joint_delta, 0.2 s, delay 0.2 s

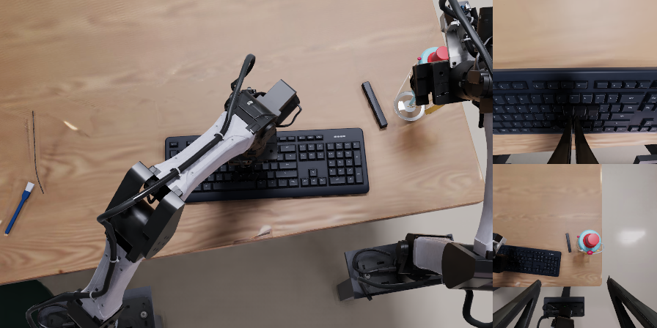R joints -13 77 98 -84 -5 -12, 275 -358 311, 47 -1 -88, 0 -100 1, 92. L joints -52 130 107 -67 -2 -45, 277 -35 49, 5 0 -100, -13 -99 -1, 2. Camera -75 27 1185, 28 -4 -96, -17 -99 0

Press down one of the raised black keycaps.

L508500496499499504499
